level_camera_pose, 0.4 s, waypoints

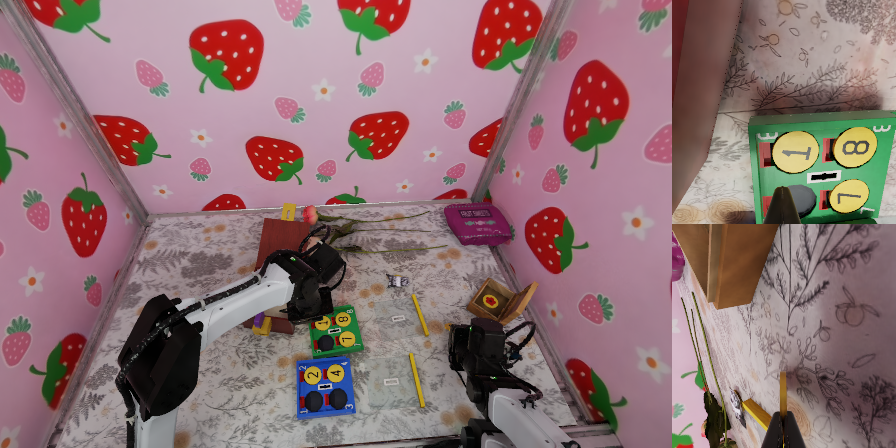R 294 775 352, 6 65 76, -6 76 -64, 3. L -55 736 379, 9 98 18, 98 -11 15, 0. Camera 810, 0 73 68, 100 0 0
R573694338506565576494576436003 L486684345509598518598489515000

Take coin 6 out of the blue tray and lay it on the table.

R573694338506565576494576436018 L486684344508598517598489516000
